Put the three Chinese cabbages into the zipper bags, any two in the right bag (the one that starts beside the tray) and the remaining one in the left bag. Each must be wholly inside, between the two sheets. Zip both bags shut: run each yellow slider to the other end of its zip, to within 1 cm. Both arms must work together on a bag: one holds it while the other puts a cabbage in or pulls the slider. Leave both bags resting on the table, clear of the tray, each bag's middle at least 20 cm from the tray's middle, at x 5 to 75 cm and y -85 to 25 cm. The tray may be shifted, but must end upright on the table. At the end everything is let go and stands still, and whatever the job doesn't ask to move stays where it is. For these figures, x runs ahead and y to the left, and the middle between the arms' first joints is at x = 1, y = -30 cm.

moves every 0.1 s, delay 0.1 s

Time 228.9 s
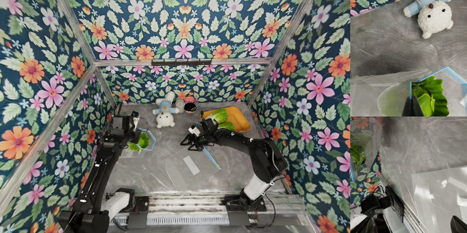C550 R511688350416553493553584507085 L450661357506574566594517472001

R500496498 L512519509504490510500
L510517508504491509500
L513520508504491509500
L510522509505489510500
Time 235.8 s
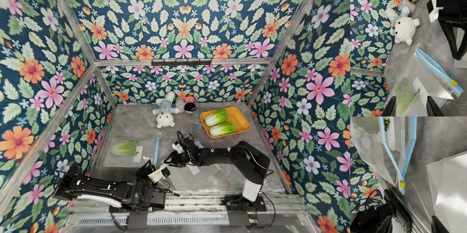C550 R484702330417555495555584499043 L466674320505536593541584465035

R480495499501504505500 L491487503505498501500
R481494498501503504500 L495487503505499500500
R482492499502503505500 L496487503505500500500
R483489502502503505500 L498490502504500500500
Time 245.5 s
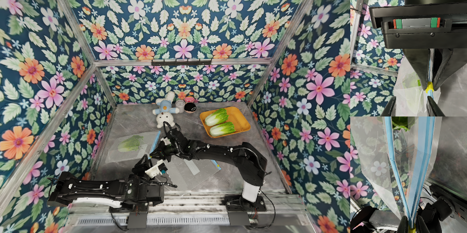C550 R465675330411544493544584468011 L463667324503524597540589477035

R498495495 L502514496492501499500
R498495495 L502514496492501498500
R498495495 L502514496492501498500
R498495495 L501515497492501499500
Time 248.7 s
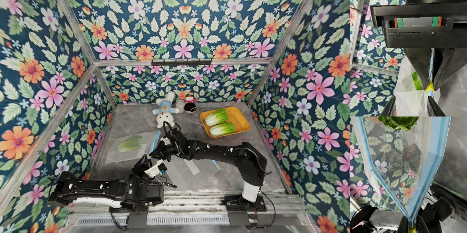C550 R465674329410543491544584469011 L464666324503522597537590478038

R498497497 L501515486490499496500
R498497499 L499515486489498493500
R498498501 L497515486489496492500
R499498503 L497515487488495491500
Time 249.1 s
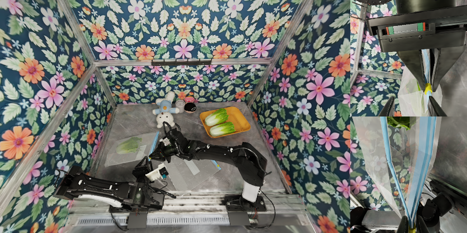C550 R464671326409539488541586471010 L465668320506524597534591475039

R500498505500503500490 L496515490488494491500
R506522510498506492491 L494504496494495493500
R506533513497507490493 L494508497492495492500
R506532513497506490493 L495508497492495494500
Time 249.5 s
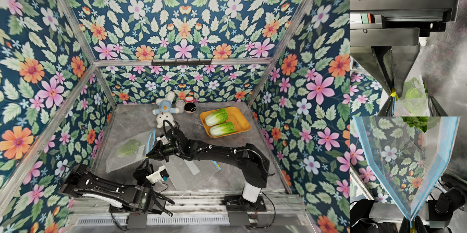C550 R462665325407535487537589473007 L466668319505524597536590475041

R506532513497506490493 L495508497492496495500
R506531512497506490493 L496508497493496496500
R505529510497505491493 L497506497494497497500
R504526509498505492493 L498503498497498499500
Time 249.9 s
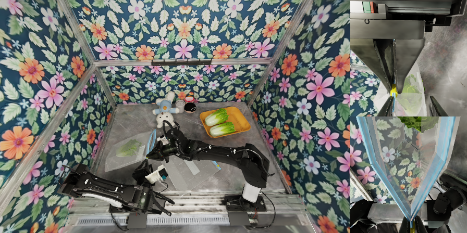C550 R463667325408537487539588472007 L464670319503531595540587471041

R504522508498504494493
R504518507499503495493 L502496501
R504515505499502496493 L503493502504502501500
R504514504499502496493 L503493502504503501500
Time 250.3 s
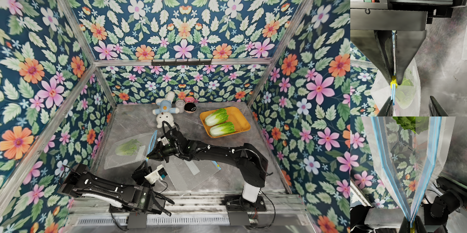C550 R463669327408539490540587471007 L463672318501535594542585468041

R504513501498501496493 L503493502504503501500
R502512496498499497493 L503493502504503501500
R501510493498498497493 L503493502504502501500
R501507493498497498493 L503494502504502500500
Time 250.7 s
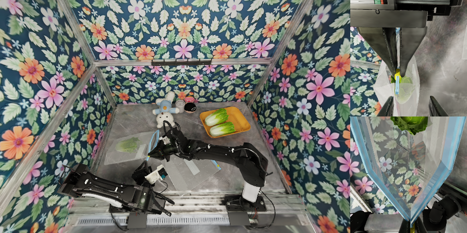C550 R464671329409541492541586470007 L464672318501534594541585468041

R500503493498497499493 L502495501503501500500
R500501494 L501497501
R500501494
R500500496
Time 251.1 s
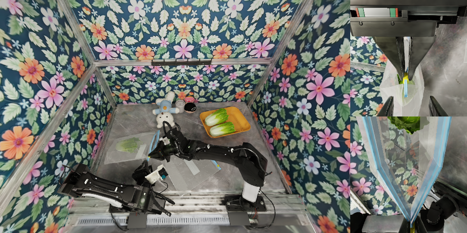C550 R464672329409542492542585469007 L464670318503532595542586470041

R500500497
R500499497
R500498498
R500498498
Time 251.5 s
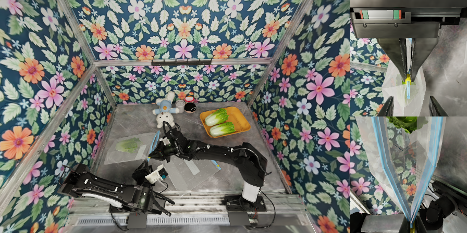C550 R464673328410542490543585469007 L464670318503531595542586470041

hold
hold
hold
hold
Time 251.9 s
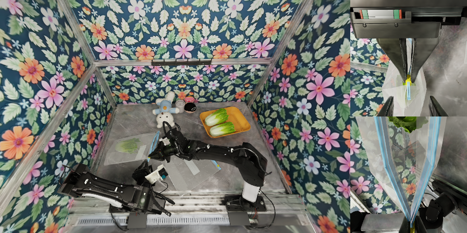C550 R464673328410542490543585469007 L464670318503532595541586470041

hold
L498501504
L498501507
L499502510
L502503510
L505505509
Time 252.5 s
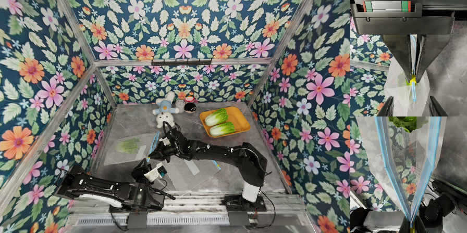C550 R464673328410542490543585469007 L462670321501533594543585470041

L507506509501503502500
L508506508501503501500
L508504505502503500500
L509503503502503500500
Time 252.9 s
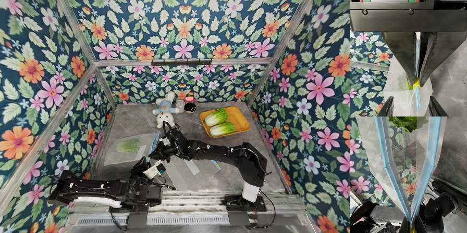C550 R464673328410542490543585469007 L462670323502533594541586469041

L508503501
L506503501
L504502501
L504503501
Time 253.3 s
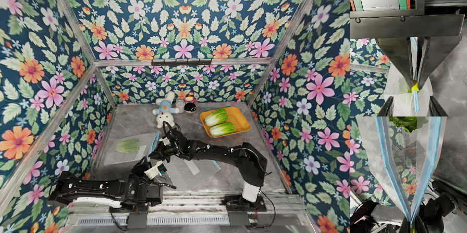C550 R464673328410542490543585469007 L463671323503532595539587469041

L504502501
L503501501
L502500501
hold
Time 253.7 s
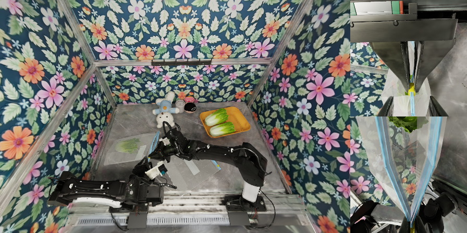C550 R464673328410542490543585469007 L464671323504532595541586470041

hold
hold
hold
hold
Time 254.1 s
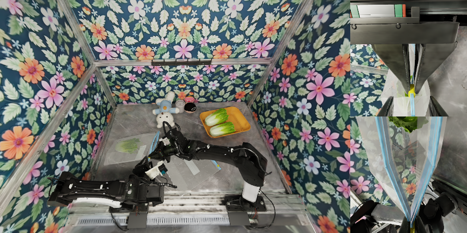C550 R464673328410542490543585469007 L464671323504531595541586470041

L500501500499500500460
L500501499499500500460
L500501499500500500481
hold
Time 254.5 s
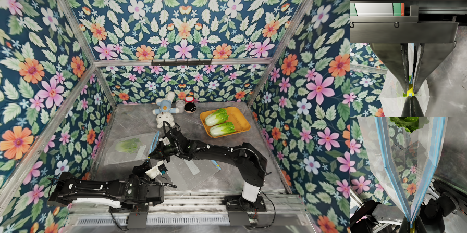C550 R464672328409541490542585469007 L464671323504531595542585470002

hold
hold
R501503506
R501505513
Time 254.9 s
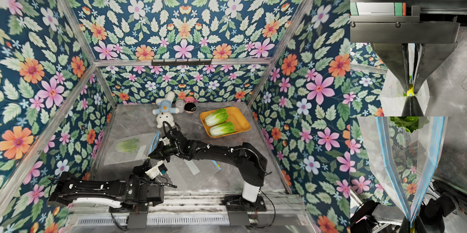C550 R464672328409541490542585469007 L464671323503531595543586471002

R501509522
R501512533
R500516544
R501518551
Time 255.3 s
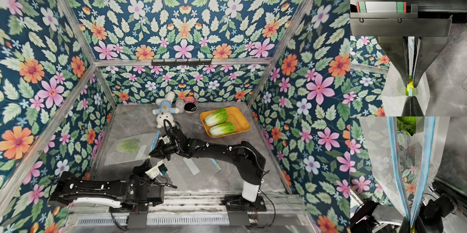C550 R464674333409540488542585470007 L463671323503531595542586471002

R501515540
R500516540
R500517542500503498494
R499516536500503498494
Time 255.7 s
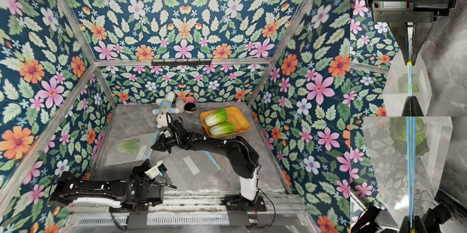C550 R465677344409540487542586470007 L463671323502531595542586471002

R499518540500503498494 L503500500
R499520543500503498494 L503500500
R498518537500503498494 L503500500
R499520541501504498494 L504501499
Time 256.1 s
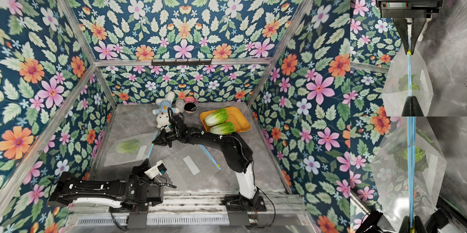C550 R466679354409539486542586470007 L462671324502531595541587471001

R499521543501504497494 L504501499
R497520537500504497494 L503501499
R498521540501505497494 L503501499
R498521539501506497494 L503501499
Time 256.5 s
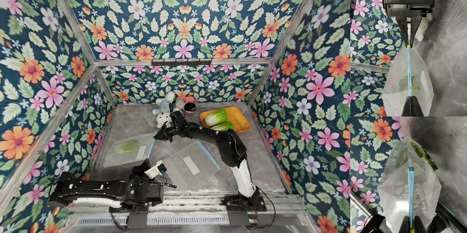C550 R466682362409539485541586470007 L463671324502531595541587471001

R498521539501506497494 L503501499
R499522537500506497494 L503501499
R499520533500506496494 L503501499
R498519529500506496494 L503501499
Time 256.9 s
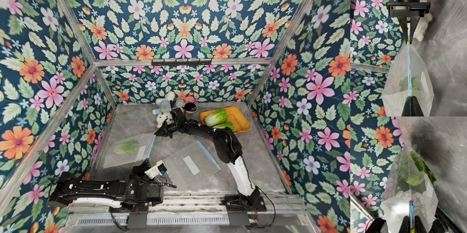C550 R466684370409538485541586471007 L463671324502531595540587471001

R498518524500506496494 L503501499
R498517522500506496494 L503501499
R498516521500506497494 L502501499
R498516521500506497494
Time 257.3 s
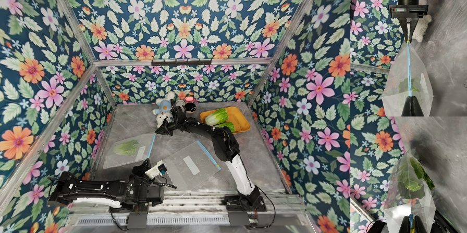C550 R466686374409539485541586471007 L463671323503531595541587471001

R498516521500506497494
R497516522500506497494
R497515519500506497494
R498514519500506497494
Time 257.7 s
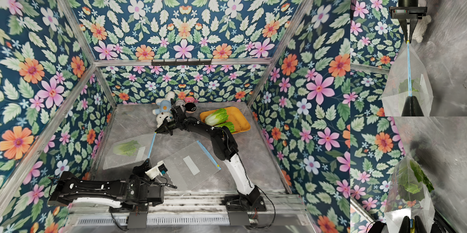C550 R466687375409538483542586471007 L464671323503531595541586471001

R499513519501507497494
R499513519501507497494
R500513519501508497494
R500513519501508497494
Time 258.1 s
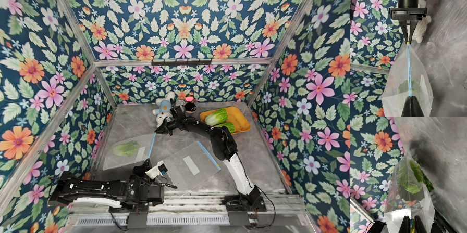C550 R466687375409538483542586471007 L464671323503531595541586471001

R500512519501508497494
R500512519501508497494
R500512519502508497494
R501512519502508497494
R501511519502508497494
R501511519501508497538
R501511519501508497538
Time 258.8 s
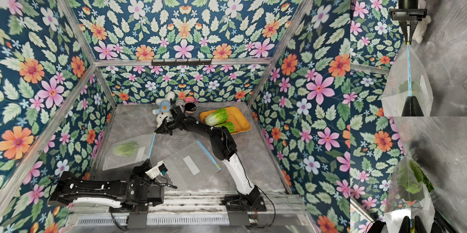C550 R466688376409539484542586470018 L464671323504531595541586470002

R501510517501507497525 L497500501
R500506506 L494497503
R498501498 L494496503
R497497494499497501500 L494497503
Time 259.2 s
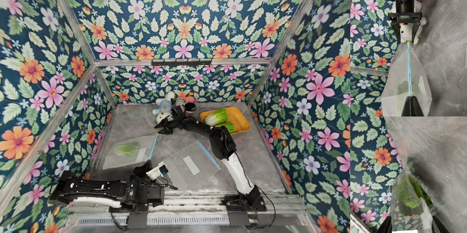C550 R467691382410543493543585468043 L465672323506533594541585468002

R497497494499497502500 L495497502
R498498494499497501500 L496497502
R511494491498497501500 L497497502
R523488489 L498497501
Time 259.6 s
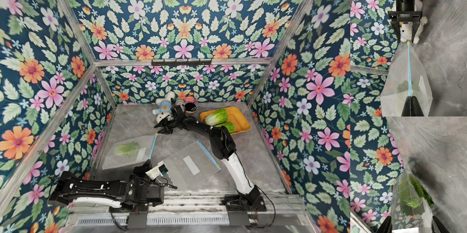C550 R466690382409542492542585469043 L464672323505533594542585468002

R535485484502497498500 L499510502501500503499
R544473485507497498500 L499522502501500505499
R533464490510497500500 L499522502500500505499
R533468486514495498500 L501524501500500505499
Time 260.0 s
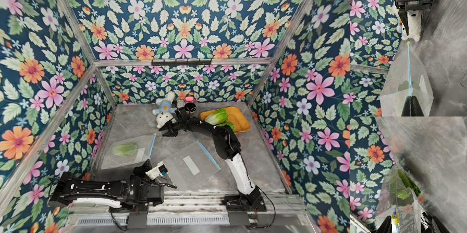C550 R477690378411545491546583468043 L463676324502532595538588470002

R535481480516494495500 L504524501500500504499
R538493477514494492500 L503526501500501505499
R542494479516495490500 L502527502500501504499
R545492482518495489500 L503527502500500503499
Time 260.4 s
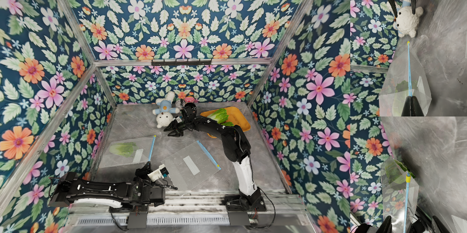C550 R485687373414550491551584481043 L463683324500532595532590470002

R543493482517495489500 L503525502500500503499
R544493481518494489500 L504526501500501504499
R546496479519494488500 L503527502501501503499
R544498480517495489500 L503525502501501502499
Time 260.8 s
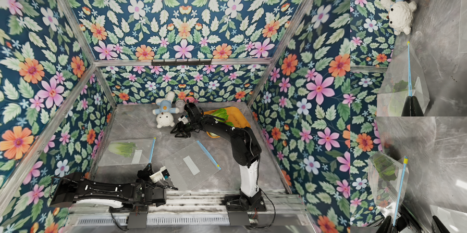C550 R497687369419559496559581497043 L463691324498532595527591470002

R545498480518495488500 L503526502501500503499
R546498480519494488500 L504526502501500502499
R541500481516494488500 L504525501500500502499
R542503479517494488500 L503518501
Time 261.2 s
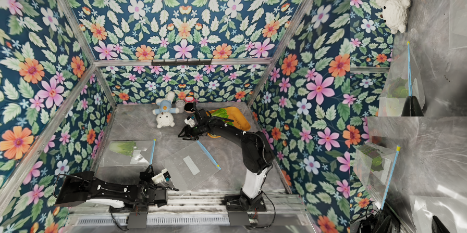C550 R509686363425566502566574512043 L463698325496529596519594472002

R543507478518494487500 L503511500498501497499
R537508479514495489500 L502509499497501496499
R534510480510497493500 L501509498496501497499
R531514480507498496500 L501508498496501498499
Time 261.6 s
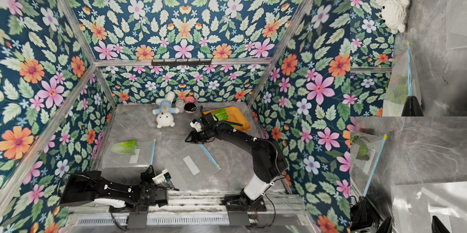C550 R520690357431572508572565525043 L463699326496528596520594474002

R532519478504499497500 L501509498496501499499
R522511485504499498500 L501508498496501499499
R516506490505499500500 L500508498496501500499
R512505490505499500500 L500507498496501500499
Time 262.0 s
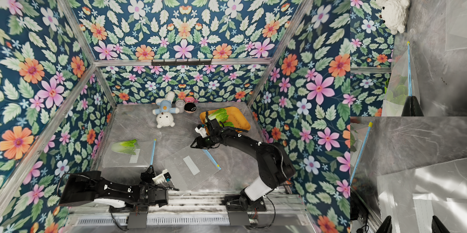C550 R526695353433574508573564525043 L464699326497528596521594473002

R513507488504499500500 L500506498497500500499
R512506489503499500500 L499505498
R510504491504499500500 L499505498
R509502491503499501500 L500503499
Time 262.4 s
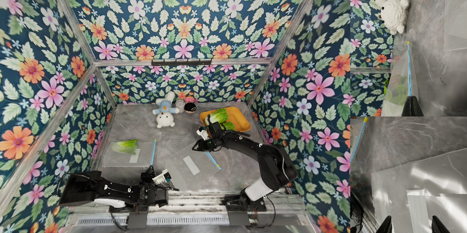C550 R529699350433574508573563525043 L464700326497528596522594473002

R508501491503499501500 L500503499
R509501491503499501500 L500503499
R508502491 L500503499
R507501491 L500503499
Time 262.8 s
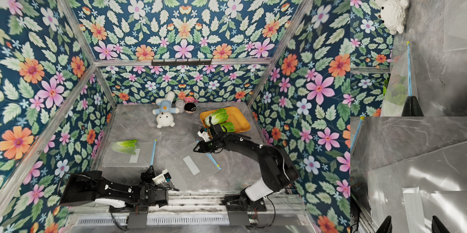C550 R530701349433574509574563526043 L464700326497528596523594473002

R505498493 L500503499
R504496494 L500502499
R504495494
R504495494
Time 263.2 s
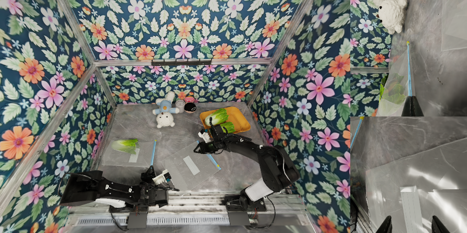C550 R531702349433574510573563526043 L464701325497531595522593471002

R504496493
R503497494 L500498501
R502499495 L500497501
R501501497 L500497501
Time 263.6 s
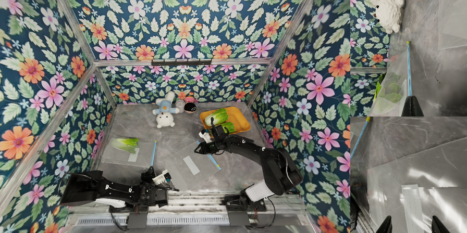C550 R531700348433573511572563528043 L464701325497532595522593470002

R501501498 L500497501
L500497501
L500497501
L500497501
L500497501
L500497501
L500498501
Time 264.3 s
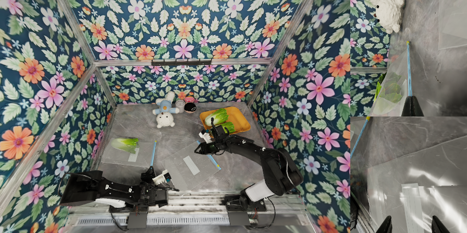C550 R532700348433573510572563528043 L464701325497532595522593470002

hold
hold
hold
hold
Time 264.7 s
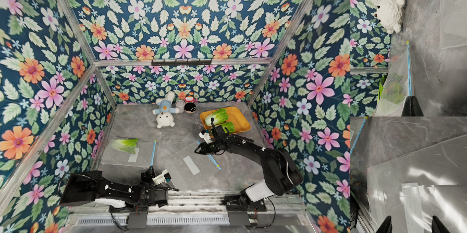C550 R532700347433573510573563528043 L463701325496531595521593471002

hold
hold
hold
hold
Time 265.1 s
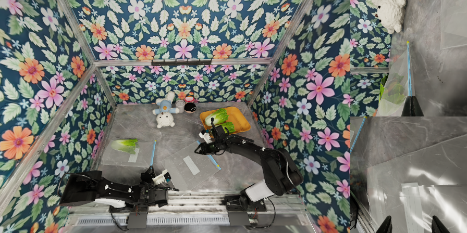C550 R532700347433573510573563528043 L463701325496530595521593471002

hold
hold
hold
R500500500500500500540 L500500500500500500540
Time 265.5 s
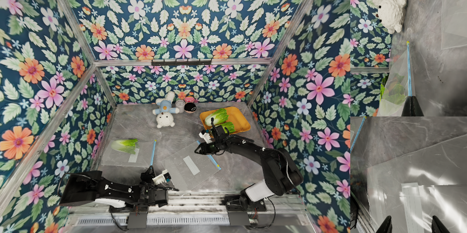C550 R532700347433573510573563528043 L463701325496530595521593471002

R500500500500500500540 L500500500500500500540
R500500500500500500521 L500498500501500500533
L500495501503500500509
L500494501503500500505
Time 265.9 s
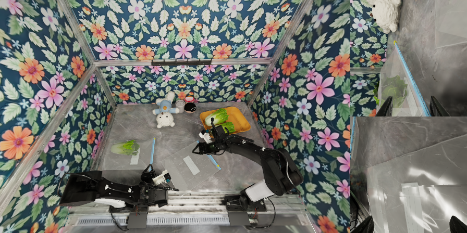C550 R532700347433573510573563528083 L464703325497534594522592468047

L500494501503500501500
L500494501503500501500
L500495501503500500500
L500495501
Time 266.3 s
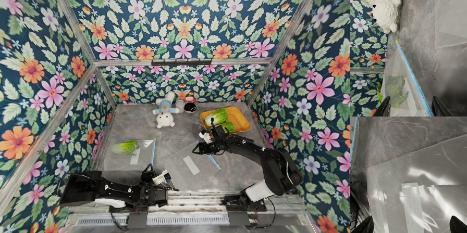C550 R532700347433573510573563528083 L463702325497533594522592468048

L501496501
L510494500
L519493498
L527493498499500499500
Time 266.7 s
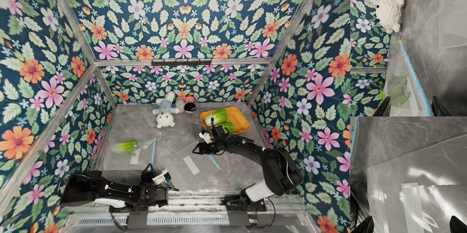C550 R532700347433573510573563528083 L465700325497531595521593470048

L529495499498501498500
L529500503491503495500
L531504506484507492500
L536508509478510491500
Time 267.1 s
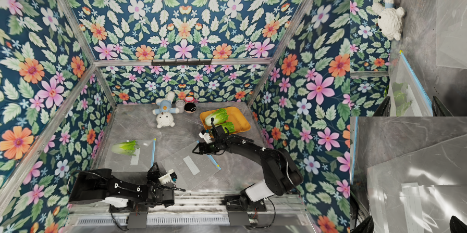C550 R532700347433573510573563528083 L473699326498535594523591467048

L543510509475514490500
L548514508474517492500
L553513507474519490500
L555511506474520488500
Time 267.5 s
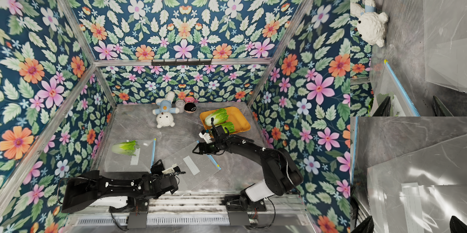C550 R532700347433573510573563528083 L480701331506554584528580446048

L555510505474520487500
L554510504474521486500
L554510503474521485500
R505508501499496501500 L547512500479519487500
